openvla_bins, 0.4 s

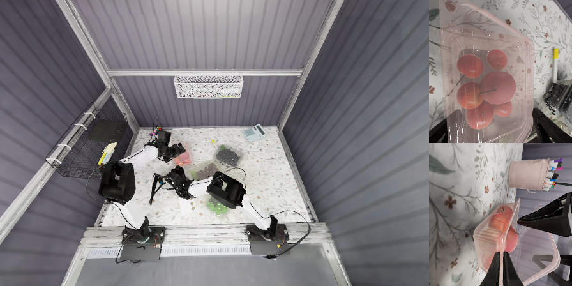R -226 151 940, -29 -48 83, -12 -84 -53, 6. L -229 70 961, 29 19 94, 84 -51 -16, 90. Camera 889, 0 -63 -78

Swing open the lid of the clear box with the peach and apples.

128 128 128 128 129 127 0 128 128 128 128 128 128 250
